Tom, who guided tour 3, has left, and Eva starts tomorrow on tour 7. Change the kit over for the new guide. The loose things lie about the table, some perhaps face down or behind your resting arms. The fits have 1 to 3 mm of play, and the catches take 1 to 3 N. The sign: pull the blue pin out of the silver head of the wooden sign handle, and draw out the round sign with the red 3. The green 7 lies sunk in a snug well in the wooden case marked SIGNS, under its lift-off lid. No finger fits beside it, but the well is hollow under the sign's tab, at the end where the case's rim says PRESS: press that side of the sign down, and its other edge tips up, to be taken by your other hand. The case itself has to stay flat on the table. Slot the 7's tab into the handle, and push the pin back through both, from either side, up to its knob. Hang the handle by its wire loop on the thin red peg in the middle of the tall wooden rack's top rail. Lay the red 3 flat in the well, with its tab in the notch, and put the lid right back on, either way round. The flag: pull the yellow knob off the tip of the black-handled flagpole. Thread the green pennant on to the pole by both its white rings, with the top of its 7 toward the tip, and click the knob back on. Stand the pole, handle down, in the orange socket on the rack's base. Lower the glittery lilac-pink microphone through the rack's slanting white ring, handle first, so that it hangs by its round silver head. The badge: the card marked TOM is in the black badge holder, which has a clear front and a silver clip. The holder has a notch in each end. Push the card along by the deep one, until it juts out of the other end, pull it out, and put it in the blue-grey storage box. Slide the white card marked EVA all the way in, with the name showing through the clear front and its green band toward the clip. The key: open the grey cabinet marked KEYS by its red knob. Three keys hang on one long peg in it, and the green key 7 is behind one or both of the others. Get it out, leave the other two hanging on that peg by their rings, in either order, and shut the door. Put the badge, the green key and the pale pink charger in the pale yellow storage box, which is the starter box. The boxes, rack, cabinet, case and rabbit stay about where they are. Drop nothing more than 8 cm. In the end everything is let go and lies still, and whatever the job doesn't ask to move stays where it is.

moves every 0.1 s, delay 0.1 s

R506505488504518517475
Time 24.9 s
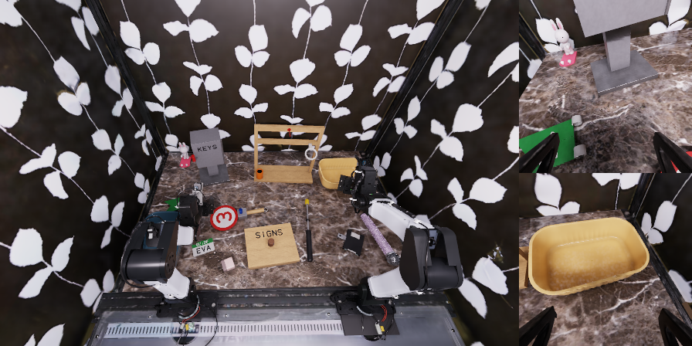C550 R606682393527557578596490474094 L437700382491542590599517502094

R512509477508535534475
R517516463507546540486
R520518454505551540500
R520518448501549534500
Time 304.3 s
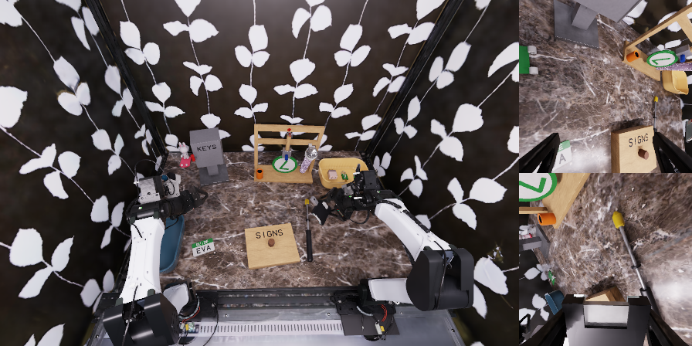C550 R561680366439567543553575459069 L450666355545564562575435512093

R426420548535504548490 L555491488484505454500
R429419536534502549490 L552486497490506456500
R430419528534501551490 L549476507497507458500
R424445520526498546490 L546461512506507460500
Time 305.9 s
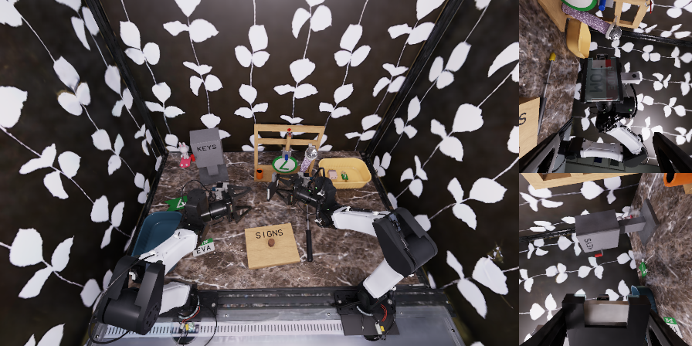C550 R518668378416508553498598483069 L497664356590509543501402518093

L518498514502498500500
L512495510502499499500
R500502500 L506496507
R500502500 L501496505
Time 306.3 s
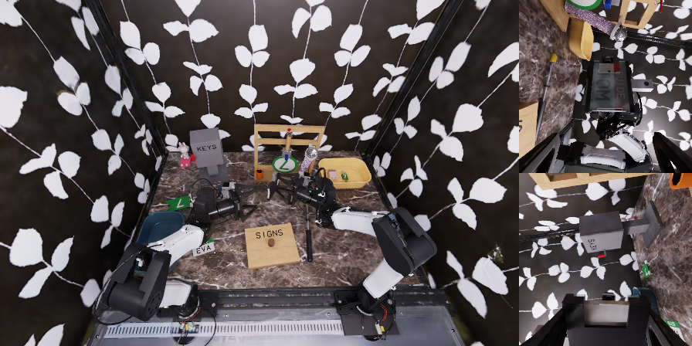C550 R519667379416506554497599484069 L501665359590510543501402519093

R500502500 L501496504
L501497503
L501497503
L502497503
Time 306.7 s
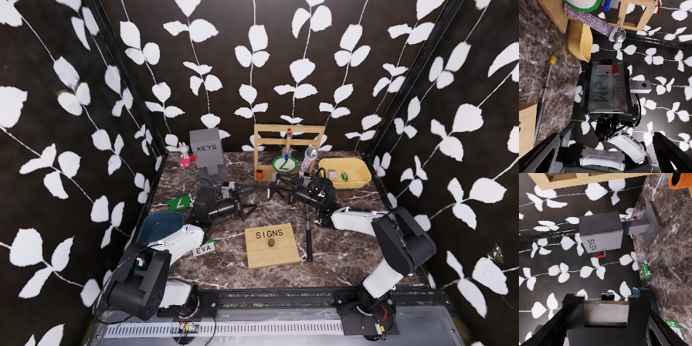C550 R518668379416506554497599484069 L501665359589509544501402518093

L501498502
L501497502
L501497501
L501498501
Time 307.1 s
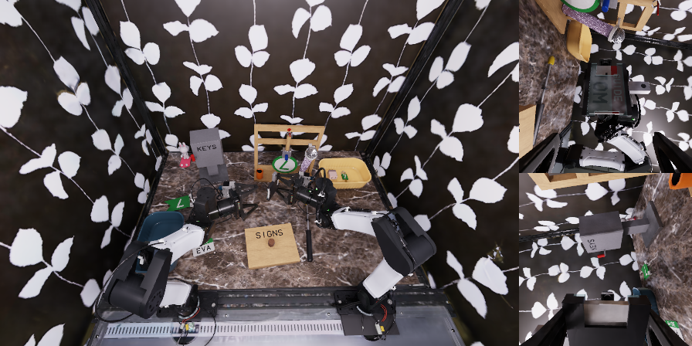C550 R518668379416506554497599484069 L501664360589508544500402518093

hold
hold
hold
L503502502500501500500
L507502504
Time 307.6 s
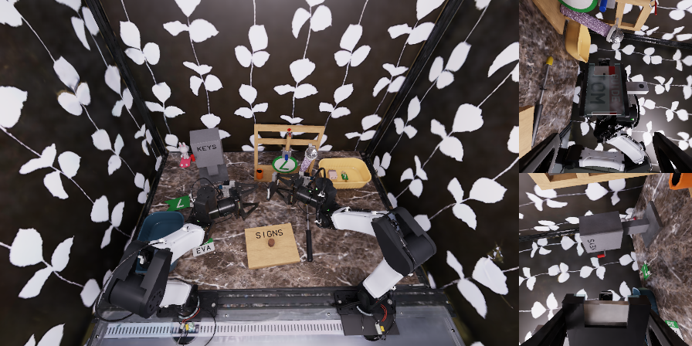C550 R519668379416506554497599484069 L501664360590508544500401517093

L510502506500502500500
L511501506
L511500506501501499500
L510500506502501499500
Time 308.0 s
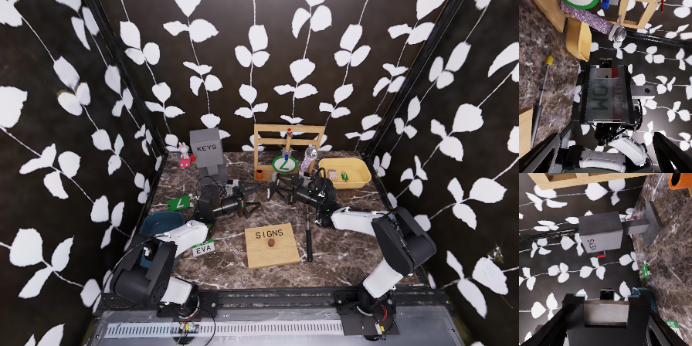C550 R519668379416507554497599484069 L505665362590508542501402518093

L510500506
L510499506
L510498505
L510498505
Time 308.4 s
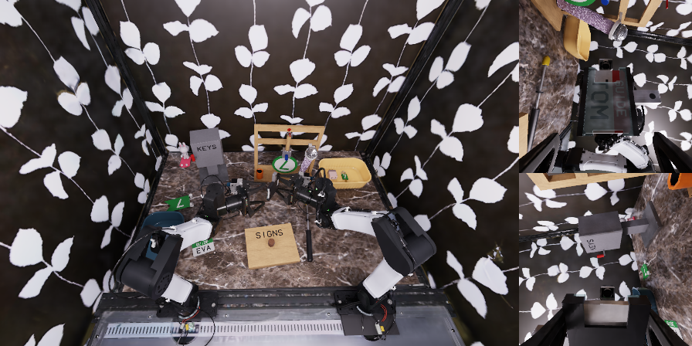C550 R519668379416507554498599484069 L509666363591507541501401517093

L509500505
L509500506
L505501504
L502500503
